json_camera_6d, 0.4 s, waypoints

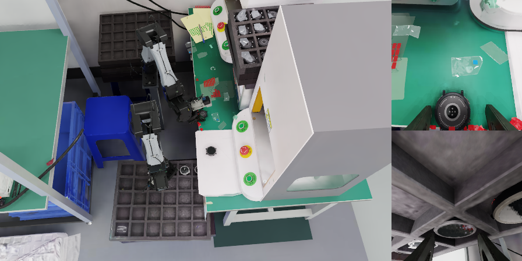R -123 184 1514, 23 17 96, -73 -63 28, 53. L 30 -80 1520, 70 24 68, 13 89 -44, 66. Camera 1353, 0 -44 -90
{"right": {"position": [-0.123, 0.184, 1.514], "rotation": [-0.650, 0.760, 0.021, -0.725, -0.628, 0.283], "gripper": 0.053}, "left": {"position": [0.030, -0.080, 1.520], "rotation": [0.707, -0.394, -0.588, 0.127, 0.888, -0.442], "gripper": 0.066}}

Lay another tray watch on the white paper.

{"right": {"position": [-0.123, 0.184, 1.515], "rotation": [-0.650, 0.760, 0.025, -0.726, -0.629, 0.278], "gripper": 0.047}, "left": {"position": [0.029, -0.079, 1.534], "rotation": [0.715, -0.375, -0.590, 0.128, 0.900, -0.417], "gripper": 0.066}}
